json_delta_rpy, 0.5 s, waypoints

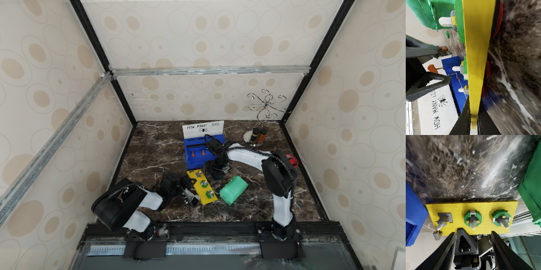R 242 16 82, -22 42 -88, -89 -45 1, 59. L 237 94 52, 54 -68 -49, -22 45 -86, 8. Camera -135 40 883, 65 1 -76, 0 -100 -1

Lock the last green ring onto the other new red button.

{"right": {"position": {"x": 46.8, "y": -148.1, "z": 61.9}, "rotation": {"roll": -5.8, "pitch": -9.1, "yaw": 32.5}, "grip": 0.65}, "left": {"position": {"x": -0.1, "y": 0.1, "z": -0.1}, "grip": 0.00}}
